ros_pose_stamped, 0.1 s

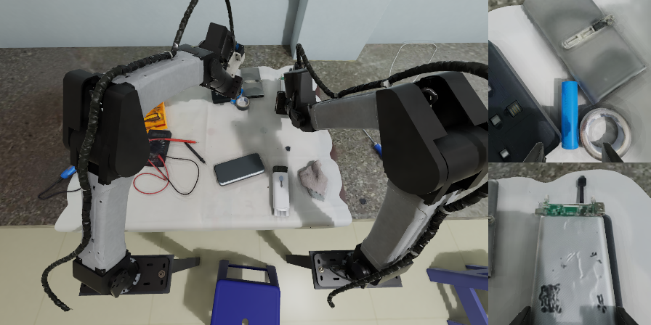R 513 -173 43, 79 -9 -60, -11 -99 -1, 61. L 538 19 65, 50 -28 -82, -49 -87 -1, 43. Camera 42 -6 552, 42 -1 -91, -2 -100 0
right_pose: {position: {x: 0.5131, y: -0.1728, z: 0.0429}, orientation: {x: 0.893, y: -0.052, z: 0.446, w: 0.022}}
right_gripper: {position: 0.0605}
left_pose: {position: {x: 0.5382, y: 0.0193, z: 0.0651}, orientation: {x: 0.922, y: -0.244, z: 0.291, w: 0.074}}
left_gripper: {position: 0.0428}

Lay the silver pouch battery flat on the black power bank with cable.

right_pose: {position: {x: 0.5113, y: -0.1770, z: 0.0309}, orientation: {x: 0.896, y: -0.057, z: 0.438, w: 0.032}}
right_gripper: {position: 0.0536}
left_pose: {position: {x: 0.5421, y: 0.0202, z: 0.0631}, orientation: {x: 0.920, y: -0.244, z: 0.297, w: 0.075}}
left_gripper: {position: 0.0416}
